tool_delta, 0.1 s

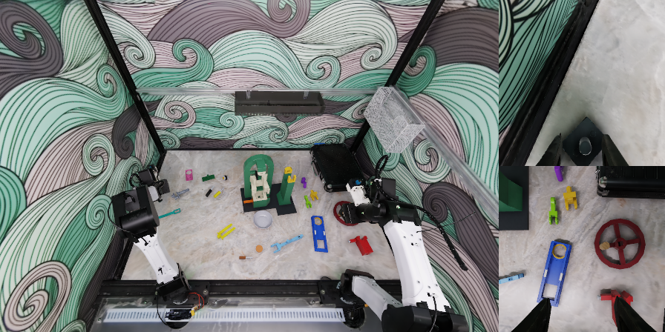R 377 697 363, -6 88 47, 99 0 14, 60. L -448 855 587, -24 71 66, 94 0 34, 37. Camera 887, 0 76 64, 100 0 0

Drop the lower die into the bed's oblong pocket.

R500500500500500500501 L499503501499500501501
